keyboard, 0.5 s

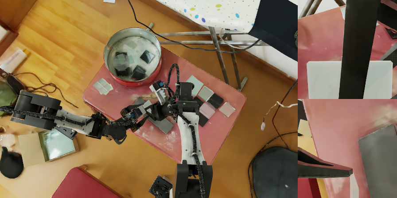R 4 926 168, -72 68 16, 65 59 47, 50. L -18 941 160, 78 30 55, 56 7 -83, 51. Camera 1038, 0 98 22, 100 0 0

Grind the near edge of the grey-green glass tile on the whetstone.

R> x1 L> f1 x15
